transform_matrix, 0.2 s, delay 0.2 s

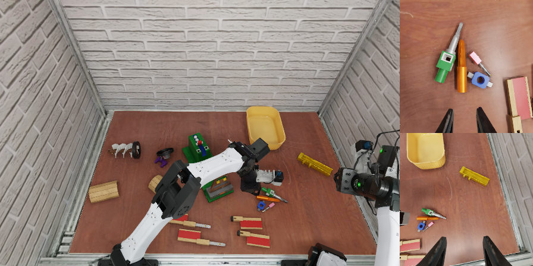R 204 -367 280, 60 -11 -79, -17 -98 0, 47. L 267 -150 71, -12 -41 -90, -98 18 5, 26. Camera -131 70 901, 63 0 -77, 0 -100 0
right matrix: 0.782 -0.174 0.598 0.204 -0.135 -0.985 -0.109 -0.367 0.608 0.005 -0.794 0.280; gripper: 0.047
left matrix: -0.137 -0.983 -0.124 0.267 -0.894 0.177 -0.411 -0.150 0.426 0.055 -0.903 0.071; gripper: 0.026

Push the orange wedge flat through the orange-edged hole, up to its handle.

right gripper: 0.045
left matrix: -0.144 -0.984 -0.109 0.269 -0.894 0.177 -0.412 -0.158 0.424 0.038 -0.905 0.053; gripper: 0.025
